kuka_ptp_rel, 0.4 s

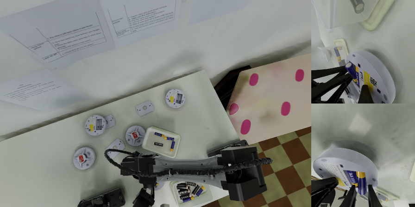R joints 75 114 81 -63 -18 37, 41 33 55, -33 -2 -94, 56 -80 -18, 20. L joints -117 68 19 -16 -43 35, 10 74 49, 48 -57 -66, -40 53 -75, 0. Camera 155 -6 746, 26 -8 -96, -34 -94 -1

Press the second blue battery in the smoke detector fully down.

R: PTP_REL {A1 1.97, A2 -5.96, A3 -2.09, A4 1.45, A5 4.10, A6 1.76}
R: GRIP(20.2)
L: PTP_REL {A1 0.13, A2 0.01, A3 0.21, A4 -0.10, A5 0.04, A6 0.16}
